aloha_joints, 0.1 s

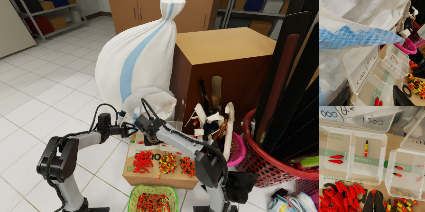R joints 47 114 101 -62 15 39, 330 -16 90, 36 1 -93, 11 -99 3, 4. L joints -8 108 60 15 59 1, 417 103 93, 30 -91 -29, -79 -40 46, 60. Camera -91 -52 800, 70 0 -71, -1 -100 -2
[-0.148, 1.884, 1.041, 0.254, 1.029, 0.015, 0.64, 0.827, 1.987, 1.757, -1.080, 0.260, 0.675, 0.04]

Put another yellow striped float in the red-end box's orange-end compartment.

[-0.148, 1.884, 1.041, 0.254, 1.029, 0.015, 0.64, 0.833, 2.022, 1.747, -0.957, 0.336, 0.754, 0.00]
